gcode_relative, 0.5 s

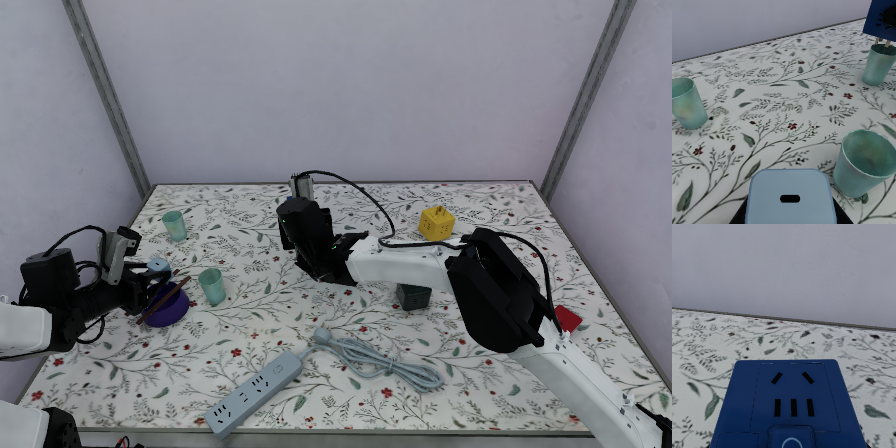R 476 96 125, 94 20 -26, 21 -98 0, 59. L 336 370 95, 82 -45 -35, -48 -88 0, 38. Camera -162 1 650, 76 3 -65, 2 -100 -2

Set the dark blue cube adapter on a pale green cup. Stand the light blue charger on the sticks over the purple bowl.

T1 G91 G1 X1.7 Y-1.3 Z-0.2 A0.1 B0.0 C-0.1 S44.1
T2 G91 G1 X-1.3 Y0.0 Z-9.5 A0.0 B-0.1 C-0.3 S23.5
